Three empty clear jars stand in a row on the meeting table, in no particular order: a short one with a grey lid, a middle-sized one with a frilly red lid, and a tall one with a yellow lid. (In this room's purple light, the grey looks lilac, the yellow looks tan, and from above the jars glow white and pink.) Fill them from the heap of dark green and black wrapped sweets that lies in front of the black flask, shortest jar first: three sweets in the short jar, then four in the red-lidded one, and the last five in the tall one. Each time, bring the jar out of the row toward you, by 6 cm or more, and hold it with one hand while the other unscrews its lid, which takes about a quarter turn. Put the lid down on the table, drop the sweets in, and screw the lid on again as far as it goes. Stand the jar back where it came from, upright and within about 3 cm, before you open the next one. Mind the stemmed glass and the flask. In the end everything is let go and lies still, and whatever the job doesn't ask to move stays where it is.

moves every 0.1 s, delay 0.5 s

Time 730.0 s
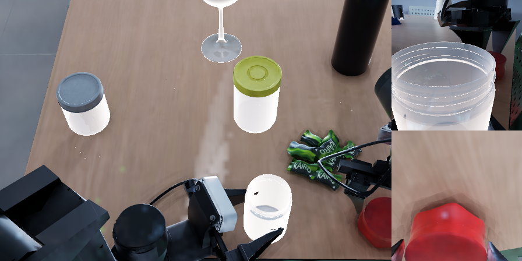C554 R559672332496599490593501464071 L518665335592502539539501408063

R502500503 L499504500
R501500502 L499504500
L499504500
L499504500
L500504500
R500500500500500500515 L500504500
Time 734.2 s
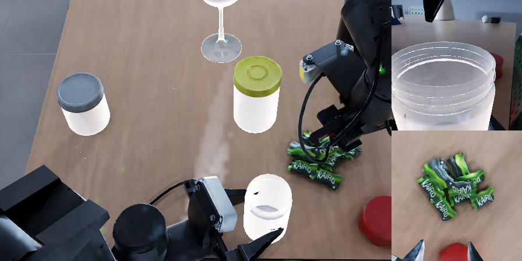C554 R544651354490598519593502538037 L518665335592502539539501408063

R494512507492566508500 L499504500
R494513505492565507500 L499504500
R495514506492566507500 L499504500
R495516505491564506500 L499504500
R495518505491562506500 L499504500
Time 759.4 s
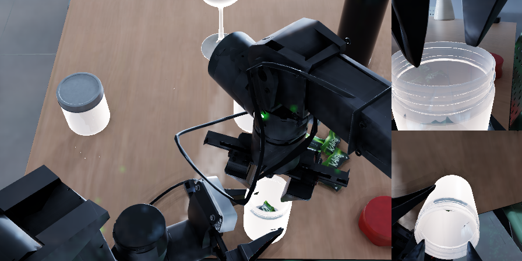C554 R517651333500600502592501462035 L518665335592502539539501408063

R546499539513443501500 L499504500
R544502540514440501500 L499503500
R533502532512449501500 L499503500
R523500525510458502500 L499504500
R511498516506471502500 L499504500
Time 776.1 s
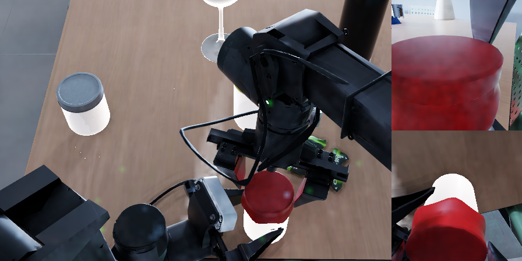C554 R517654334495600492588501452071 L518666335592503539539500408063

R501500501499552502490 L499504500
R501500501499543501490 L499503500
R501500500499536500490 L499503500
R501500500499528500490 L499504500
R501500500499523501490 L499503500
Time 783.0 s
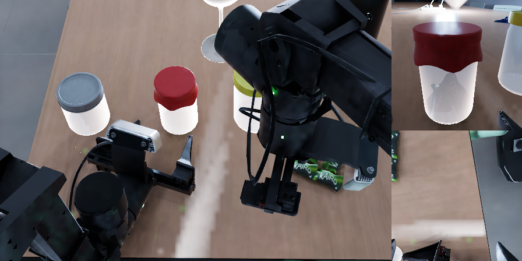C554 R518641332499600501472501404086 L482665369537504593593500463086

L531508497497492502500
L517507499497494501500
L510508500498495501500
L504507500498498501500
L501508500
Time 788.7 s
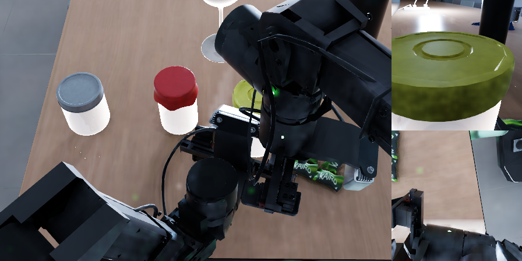C554 R518641332499600501472501404086 L516659361555506584584499445070

L503502471501520500490
L502506481501513500490
L501509486501509500490
L501512492500505501490
L500515496499503501490
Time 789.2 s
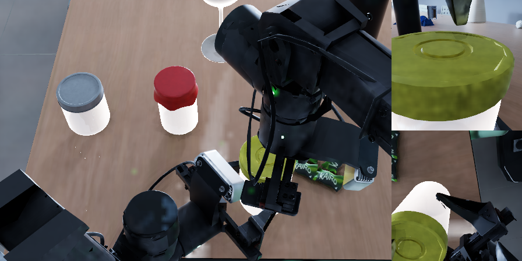C554 R518641332499600501472501404086 L517659339587504549549499413070

L499513499
L500512499
L500507499
L500505499
L500504499
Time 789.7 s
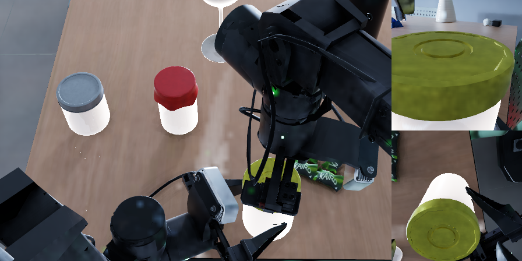C554 R518641332499600501472501404086 L518661334592503539539500408070

L500505499
L500505499
L500505499
L500503499
hold
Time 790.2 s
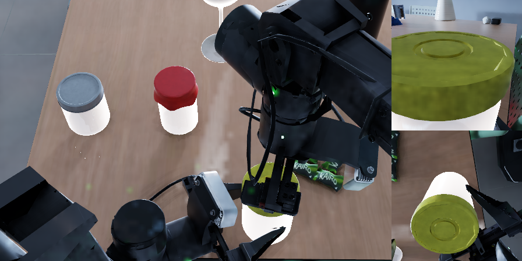C554 R518641332499600501472501404086 L518663334592503539539500408070

hold
R498510502
R496521505
R496523505
R497521504
R498514502
R498508502
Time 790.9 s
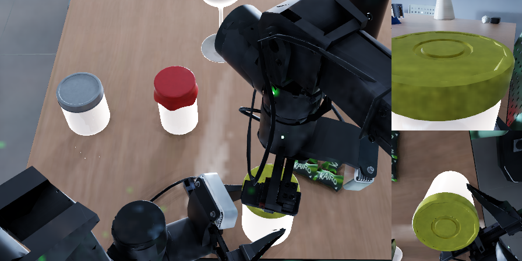C554 R518644333499600501472501404086 L518663334592503539539500408070

R499501502
hold
R500498500500500500460
R500498500500500500460
R500498500500500500460
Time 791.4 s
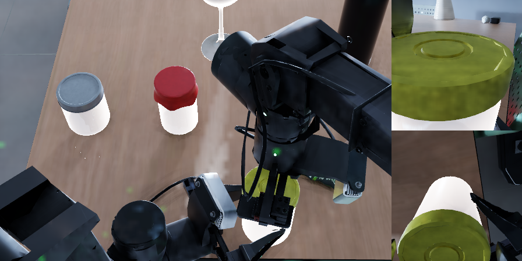C554 R517652334499600501472500404086 L518663334592503539539500408070

R500498500500500500460
R500498500500500500460
R500499500500491500490
R500499500500483500490 L500502500
R500499499500465499490 L500502500
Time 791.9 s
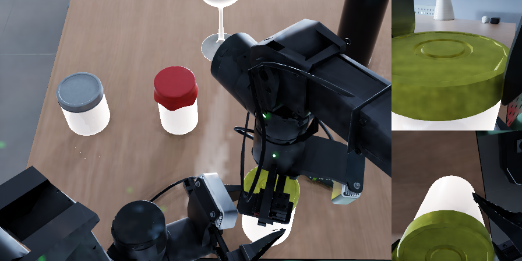C554 R517652334499600501472501404075 L518663334592503539539500408070

R500500499500452499490 L500502499
R500500498500442499490 L500503498
R500500499501438498490 L500503499
R500500500501438499490 L500502500
R500499501501439499490
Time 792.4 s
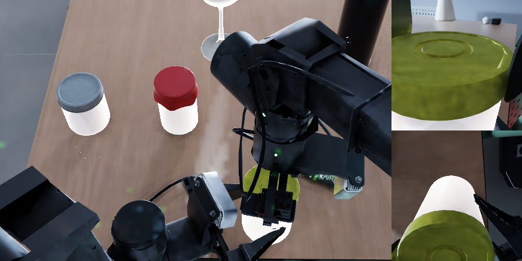C554 R517652334499600501489501401075 L518663335592503540540500408070

R500499501501449499490
R500499501501458499490
R500500501501473499490
R500501501501484500490
R500502501501493500490
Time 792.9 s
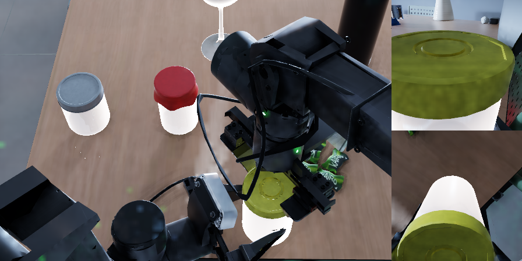C554 R517652334500600500576500435075 L518663334592503538538500408070

R499502501501497500490
hold
hold
hold
R500488500
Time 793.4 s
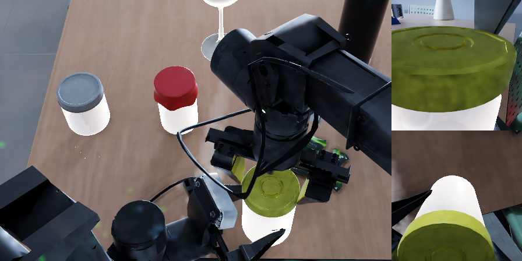C554 R517652334500600500593500463075 L518663334592503539539500408070

R501477500
R510475500
R519483499
R541493498
R557499499
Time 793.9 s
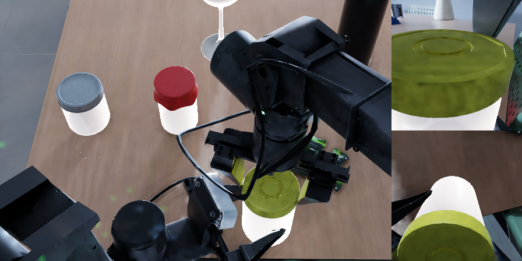C554 R517651334500600501593500464075 L518663334592503539539500408070

R566507502
R565514504
R555527504501498500490
R547537505
R533547505
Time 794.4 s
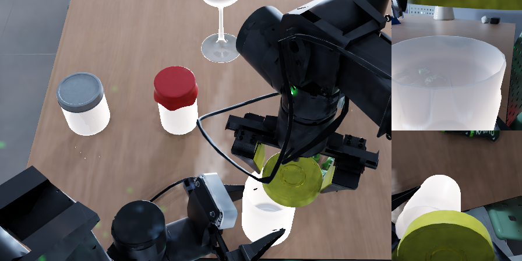C554 R533644333500600500593500463075 L518663334592503539539500408070

R525551506
R513545506
R507539506
R502530505
R501523504
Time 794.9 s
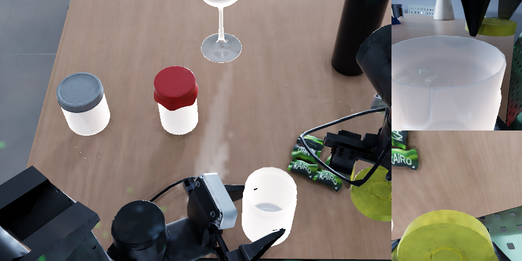C554 R557660332500600499593499463075 L518663334592503539539500408070

R501515503
R501511501
R501506500
R500504500
R501503499
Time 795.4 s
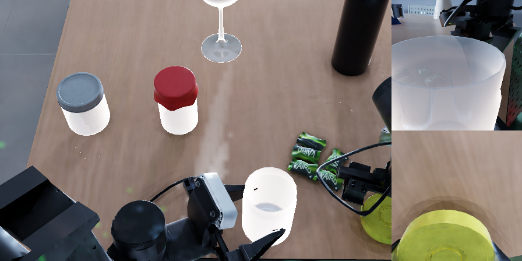C554 R560674333500600501593501464075 L518663334592503539539500408070

R501503499
R501503499
R501503500
R500502499
hold
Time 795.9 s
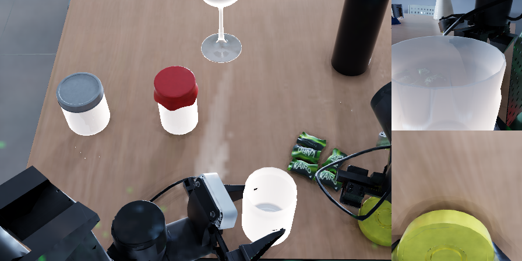C554 R560676334500600502593501464075 L518663334592503539539500408070

hold
R500501500500500499514
R500501500500500499513
R500501500500501499511
R502501499
R502501499
R502501499
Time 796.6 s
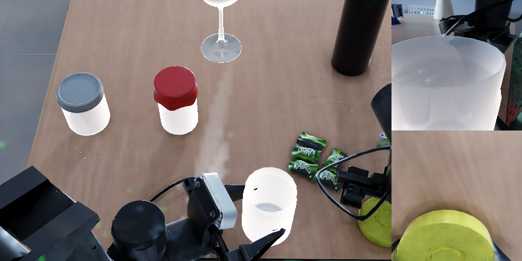C554 R560676334500600502593501465080 L518663334592503539539500408070

R502501499
R502493499499500499500
R502485499
R496470504502490500500
R490460510506481501500
